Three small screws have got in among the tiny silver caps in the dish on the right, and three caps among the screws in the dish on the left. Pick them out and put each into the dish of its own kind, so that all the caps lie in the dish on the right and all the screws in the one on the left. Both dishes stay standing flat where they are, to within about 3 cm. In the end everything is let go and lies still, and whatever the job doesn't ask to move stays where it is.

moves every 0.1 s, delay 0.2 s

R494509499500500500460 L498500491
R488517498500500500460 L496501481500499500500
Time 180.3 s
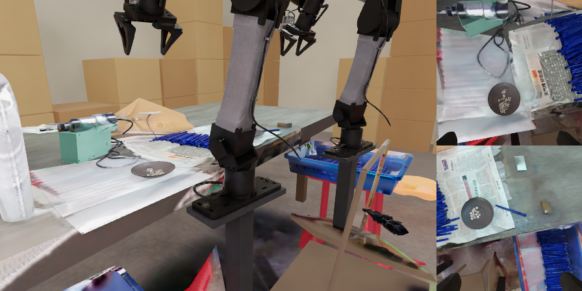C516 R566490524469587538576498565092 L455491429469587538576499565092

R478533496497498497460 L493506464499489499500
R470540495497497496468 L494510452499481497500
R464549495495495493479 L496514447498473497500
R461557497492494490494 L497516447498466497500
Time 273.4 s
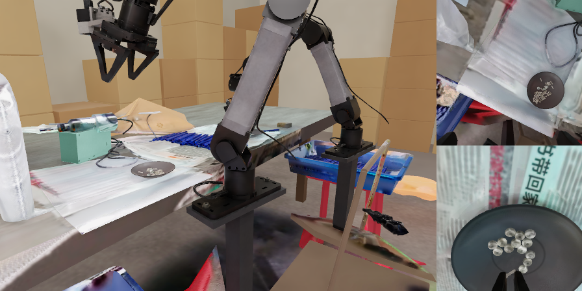C516 R530563524496600499543503590014 L448505396460591510523500597092

R502512497500500495500
R502510497500500495500
R502507498500501497500
R501502500
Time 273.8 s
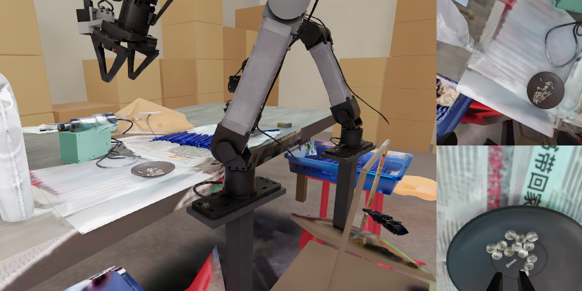C516 R531565523499600499543502590016 L448505396460591510523500597092

R501500501501514499500
R500500500500526500500
R499500500500540500500
R498500499500550500500
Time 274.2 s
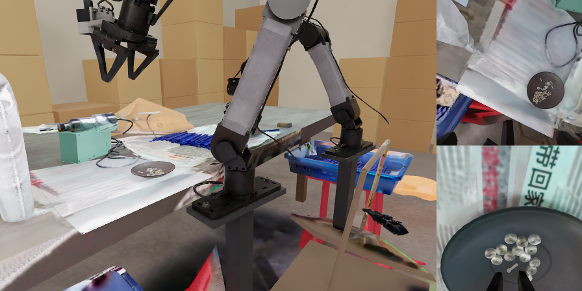C516 R531566523501600499552500586016 L448505396460591510523500597092

R498500500500552500500
R498501500500550500500
R498500500500536500500
R498499500500522501500
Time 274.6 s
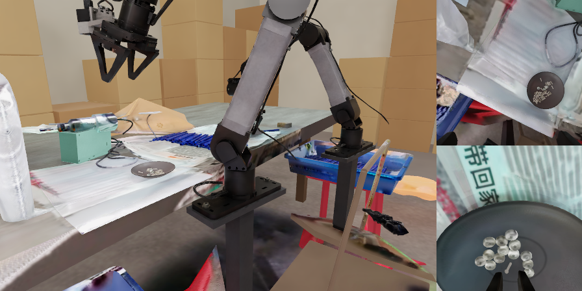C516 R531566522501600499585500553016 L448505396460591510523500597092

R498499501500511501500
R498499501500505501500
R498499501
R498499500
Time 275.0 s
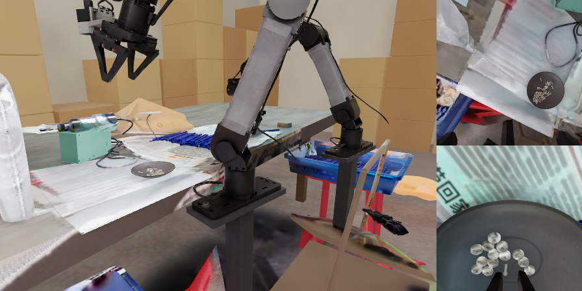C516 R531566522501600499593499537016 L448505396460591510523500597092

R498499500
R498499500
R498499500
R498499500
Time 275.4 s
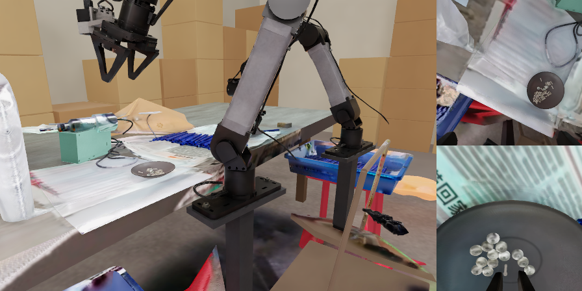C516 R531566522501600499593499536016 L448505396460591510523500597092

R498499500
R498499500
R498499500
R499499500
R499500501
R498500501501499501495
R497500502501500501495
R497500502
R498500501
R498500501
R498500501
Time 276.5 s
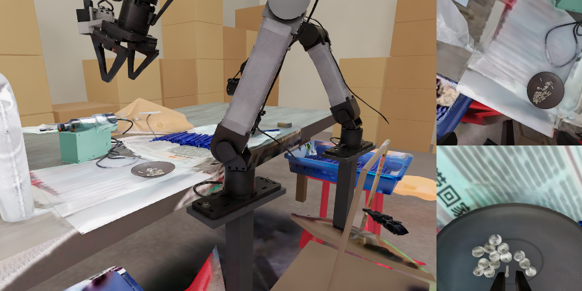C516 R530566523501600500593500536011 L448505396460591510523500597092

R498499502
R499499502
R499499501
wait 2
R500500501500500501495
R500500501500500500495
R500500500500500500495
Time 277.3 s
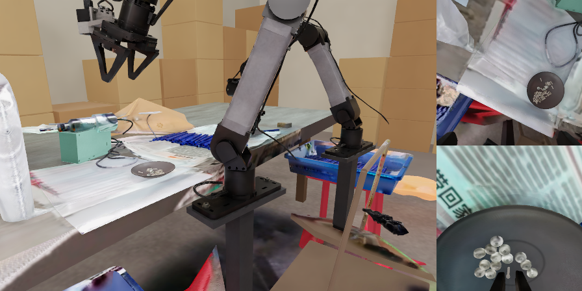C516 R530566523500600500593500536008 L448505396460591510523500597092

hold
hold
hold
hold
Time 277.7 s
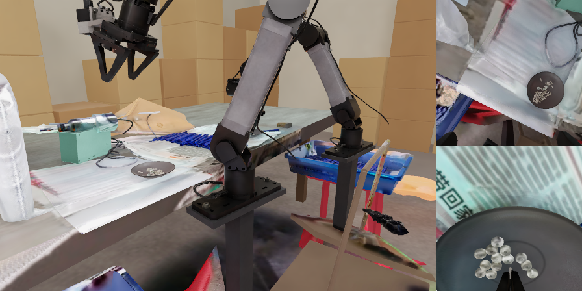C516 R530566523500600500593500536003 L448505396460591510523500597092

R501500500500500500507
R500496501501500501500
R498492502502500502500
R497484503503500504500
R495476504505500506500
R496469502505491508500
R496462500506482511500
R498461497506477511500
R502466493505476510500
R504480492502482506500
R505489493501488503500
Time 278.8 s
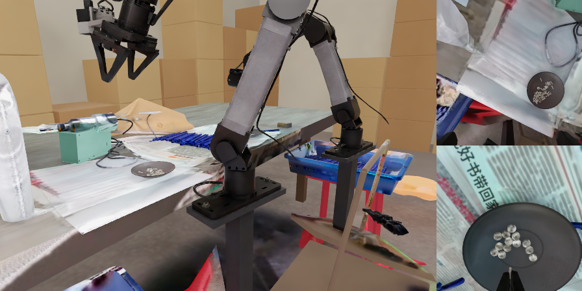C516 R528556523490599505586506551003 L448505396460591510523500597092

R505494494500493502500
R505495495500496501500
R505495495
R505495496
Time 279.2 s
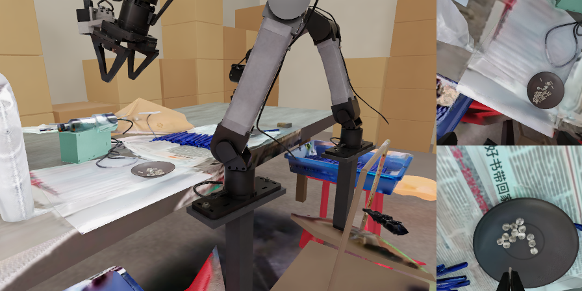C516 R528555523489599505581507558003 L448505396460591510523500597092

R504494497
R502494498
R501496500
hold
